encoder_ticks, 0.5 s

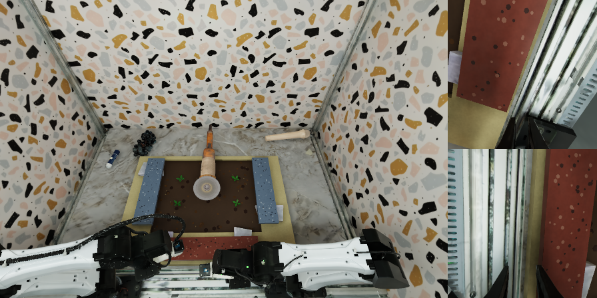R joints 86 60 38 -47 8 -10, 41 -82 96, 17 34 -93, 98 4 20, 30. L joints -73 57 42 -66 -4 -2, 59 150 105, 10 -12 -99, -94 -34 -6, 13. Camera -125 -61 897, 64 -2 -77, -2 -100 1
3021,2735,2479,1518,2144,1934,30,1212,2699,2522,1299,2003,2021,13

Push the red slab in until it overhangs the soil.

3005,2774,2371,1637,2173,1942,0,1068,2585,2369,1457,1910,2143,0
